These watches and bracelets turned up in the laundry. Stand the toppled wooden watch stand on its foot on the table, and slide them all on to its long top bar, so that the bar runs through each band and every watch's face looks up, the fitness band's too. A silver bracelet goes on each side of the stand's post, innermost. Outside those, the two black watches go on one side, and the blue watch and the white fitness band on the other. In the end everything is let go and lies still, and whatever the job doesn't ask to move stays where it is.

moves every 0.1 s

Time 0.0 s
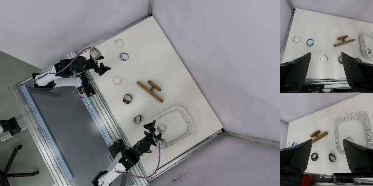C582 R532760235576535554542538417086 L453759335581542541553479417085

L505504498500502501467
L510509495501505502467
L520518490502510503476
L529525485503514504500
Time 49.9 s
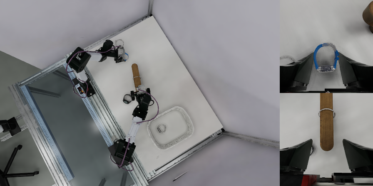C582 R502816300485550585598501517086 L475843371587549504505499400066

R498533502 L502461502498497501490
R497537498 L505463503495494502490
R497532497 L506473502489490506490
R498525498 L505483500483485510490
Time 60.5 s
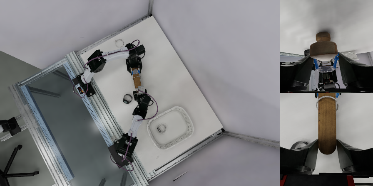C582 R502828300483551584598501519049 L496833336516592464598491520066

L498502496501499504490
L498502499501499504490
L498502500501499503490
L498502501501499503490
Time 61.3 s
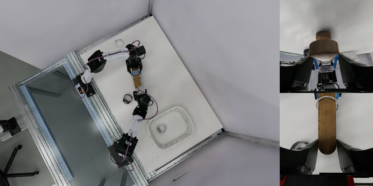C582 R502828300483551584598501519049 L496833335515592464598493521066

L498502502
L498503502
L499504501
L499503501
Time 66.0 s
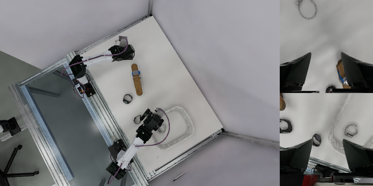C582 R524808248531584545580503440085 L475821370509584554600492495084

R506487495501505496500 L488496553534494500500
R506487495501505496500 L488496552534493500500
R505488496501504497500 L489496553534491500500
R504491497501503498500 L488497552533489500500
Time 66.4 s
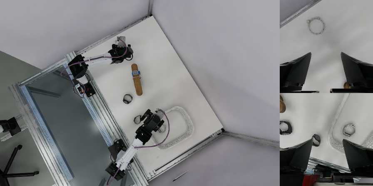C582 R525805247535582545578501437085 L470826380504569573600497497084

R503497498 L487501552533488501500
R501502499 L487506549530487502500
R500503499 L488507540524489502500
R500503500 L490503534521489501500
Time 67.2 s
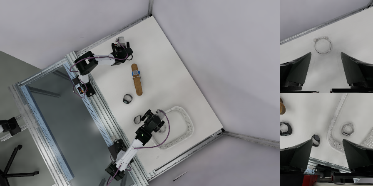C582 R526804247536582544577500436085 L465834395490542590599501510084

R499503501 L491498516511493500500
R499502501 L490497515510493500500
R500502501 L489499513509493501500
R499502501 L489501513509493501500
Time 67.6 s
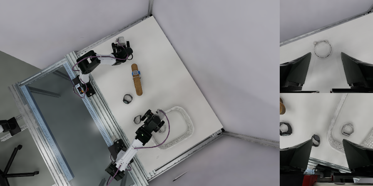C582 R526804247536582544577500436085 L465835398487537592599500513084

R499502501 L488502511508494502500
R499502501 L489500509507494501500
R500502500 L490497508506495501500
L491495507505495501500
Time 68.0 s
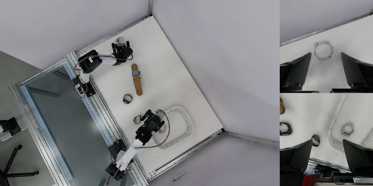C582 R526804247536582544577500436085 L464836399486535593599501515084

L491496506505496501500
L491496505504496501500
L491497505504496501500
L492498504503496501500
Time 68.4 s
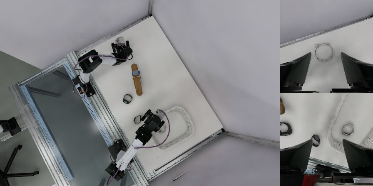C582 R526804247536582544577500436085 L463835400484532593599501517084

L494499502502498501500
L497500501
hold
hold
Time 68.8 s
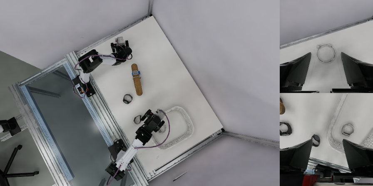C582 R526804247536582544577500436085 L462835401482531593598501519084

hold
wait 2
L500504501
L500509503
L499516505
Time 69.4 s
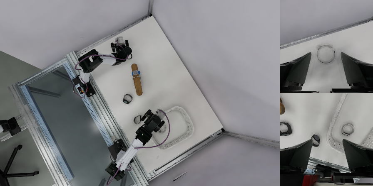C582 R526804247536582544577500436085 L461836401482530593598501519084

L499521505
L500518504
L503514503
L505510503500502497500
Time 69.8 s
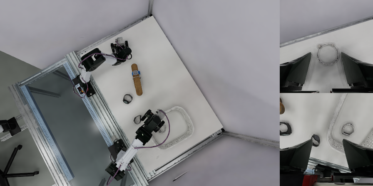C582 R526804247536582544577500436085 L460841402480530593598503520084

L505510502500502497500
L504511502
L504510501
L504510502
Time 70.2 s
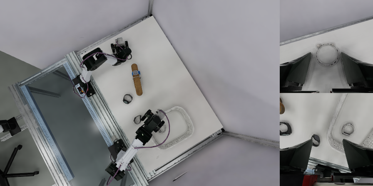C582 R526804247536582544577501436085 L460844403480530593598502521084

L504510502
L504509501
L504508500498502499500
L504508499497503500500
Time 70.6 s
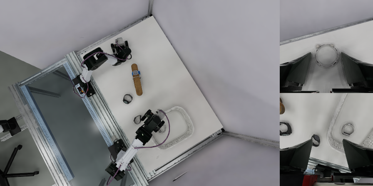C582 R526804247536582544577501436085 L460844404480529594598500521084

L503508498497503500500
L503508498497503500500
L503508498497503500469
L503508498497503500469
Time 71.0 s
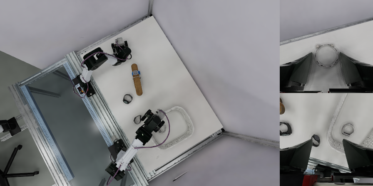C582 R526804247536582544577501436085 L460844404480529594598500521072

L503508498497502500477
L502507498497502501487
L502507498498502501487
L501507498498502501487
L502507498
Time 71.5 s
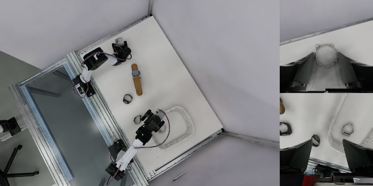C582 R526804247536582544577501436085 L460844404480529594598500520068

L501506498
L501506498497501501490
L501507498497501501490
L501507498497501501490
L501506498
L501506498
L501506498
L501506498
L501506498
L501506498
L501506498
L501506498
L501500498
L501494498
L501481498
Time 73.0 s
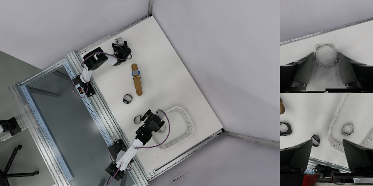C582 R526804247536582544577500436085 L460844404480529594598500520068

L501469498
L502458496
L502448497500501499490
L508443488501502494490
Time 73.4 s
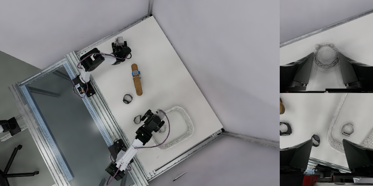C582 R526804247536582544577500436085 L460842401483537591599507515068

L515440480502504488490
L520446470500506485490
L522456462498508484490
L516468463497506486490
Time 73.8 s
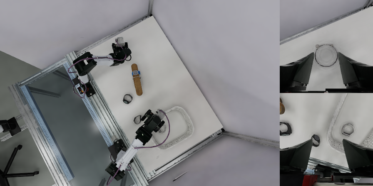C582 R526804247536582544577500436085 L466832392496544590600497506068

L512474462495505487490
L512474462494505487490
L512471464495504487490
L513467463494504486490
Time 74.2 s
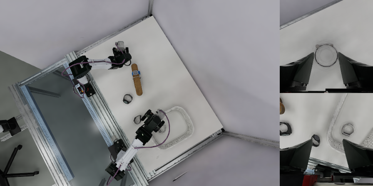C582 R526804247536582544577500436085 L470831379508554584599489498068

L514466463493503487490
L515465462492503487490
L518461462492503486490
L521456463492502485490
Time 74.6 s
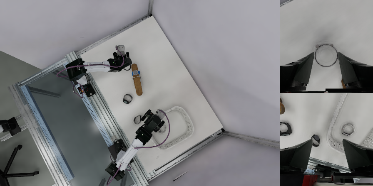C582 R526804247536582544577500436085 L474830366516565574598483493068

L521453463492502485490
L517458475496500487490
L515459475495500488490
L515459473494499489490
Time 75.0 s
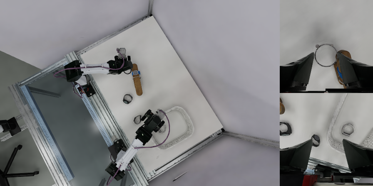C582 R526804247536582544577500436085 L478826355522573564597477492068

L519455467492500488490
L518457475495500488490
L516460474494499490490
L514462473493498491490
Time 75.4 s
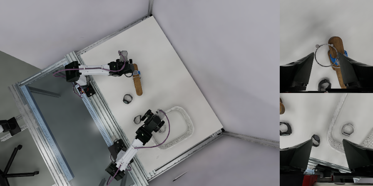C582 R526804247536582544577500436085 L482821344527580554596473493068

L518458467491498491490
L516465475494499492490
L514472473493498494490
L513476471492498496490
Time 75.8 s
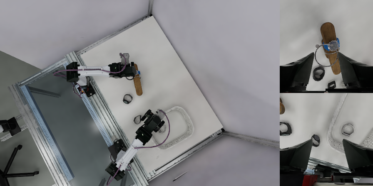C582 R526804247536582544577500436085 L486816334529585544595470496068

L517473465490498496490
L521471460489498495490
L519474458488497496490
L517477460488497497490
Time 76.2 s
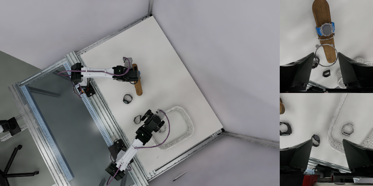C582 R526804247536582544577500436085 L492813321528591531596470500068

L517481460487496499490
L517483459487496499490
L517485460488495500490
L516491460489495501490
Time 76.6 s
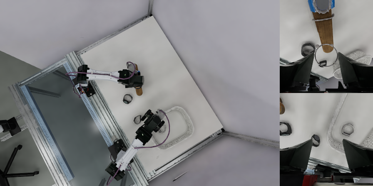C582 R526804247536582544577500436085 L497814307523596516597476507068

L516496461490495501490
L516499463490495501490
L515506466491495501490
L515507471493495500490
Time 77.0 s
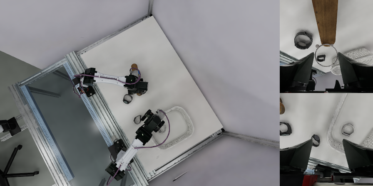C582 R526804247536582544577500436085 L500820295514599504598485513068

L515507476495496498490
L515504481497496497490
L514506487499497497490
L514505492500498496490
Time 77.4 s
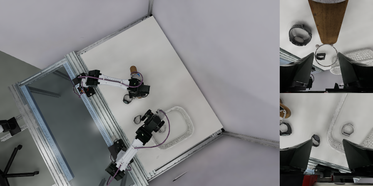C582 R526804247536582544577500436085 L501825288509600497598492517068

L514504497501498495490
L513501500502499494490
L512501501503499494490
L511502501504499494490
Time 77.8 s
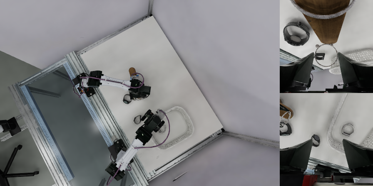C582 R526804247536582544577500436085 L502828286509599493598493519068

L509501503504499495490
L507502506505500495490
L506503509505500495490
L505504509506500496490
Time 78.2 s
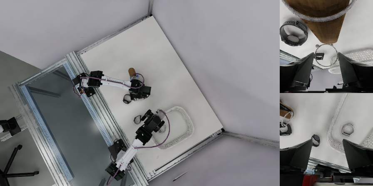C582 R526804247536582544577500436085 L503829285510599492598492519068

L504503509506500496490
L503502509507500497490
L503502510507500497490
L502501510507500497490
